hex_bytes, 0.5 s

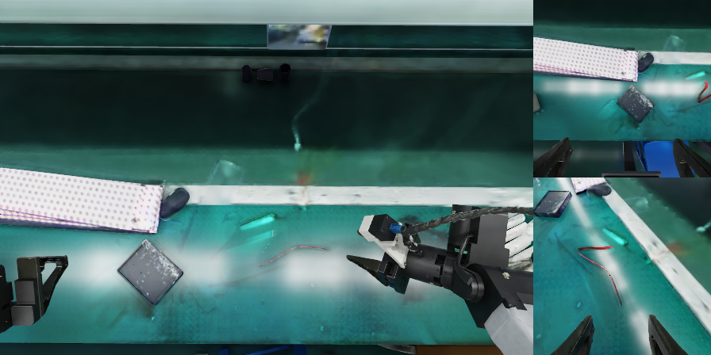R 170 573 77, -72 62 32, 47 9 88, 50. L -293 382 30, 1 89 46, 100 -1 0, 93. Camera 683, 0 94 35, 100 0 0

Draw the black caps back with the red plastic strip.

6C88219FC9A08C4652A60800800800800800800000
